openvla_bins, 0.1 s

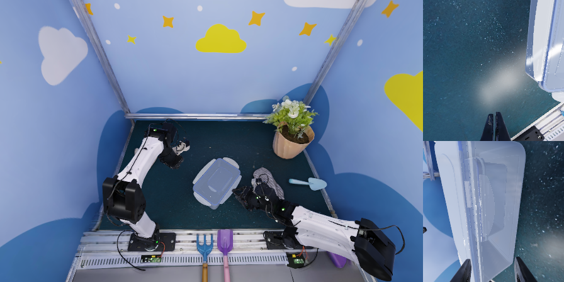R 119 253 831, -68 -7 73, 42 78 46, 39. L -166 122 825, 17 58 80, 79 41 -47, 0. Camera 885, 3 -63 -78

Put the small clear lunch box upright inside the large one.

127 121 120 134 132 108 113 133 132 125 129 128 130 0
